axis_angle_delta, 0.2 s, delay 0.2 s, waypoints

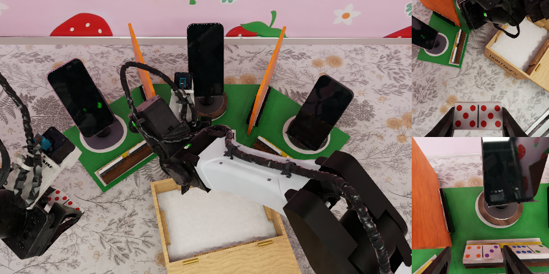R 471 55 66, 79 1 -61, -3 -100 -5, 62. L 233 211 214, 44 -37 -82, -64 -77 0, 53. Camera 6 7 759, 53 0 -85, 0 -100 0

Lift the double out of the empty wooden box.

right position: -0.3 -0.4 -2.2; rotation: -0.58 0.73 0.35 2.5; gripper: 6.2
left position: -0.1 -0.1 0.0; rotation: -0.24 0.21 -0.95 0.2; gripper: 4.2
